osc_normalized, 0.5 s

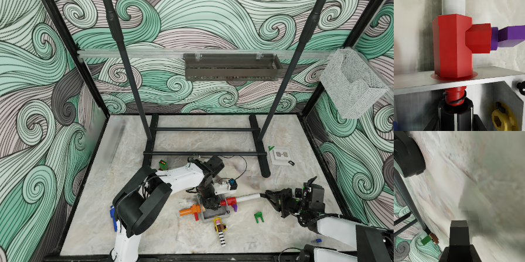R 252 -241 32, 59 51 -62, -66 -13 -74, 14. L 220 -8 27, -22 -35 -91, -94 -18 29, 29. Camera -52 74 844, 63 -1 -78, -1 -100 1

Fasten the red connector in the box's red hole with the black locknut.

[-0.015, 0.023, 0.002, 0.018, 0.015, 0.023, 1.00, 0.028, -0.056, 0.020, -0.059, -0.021, -0.012, 1.00]
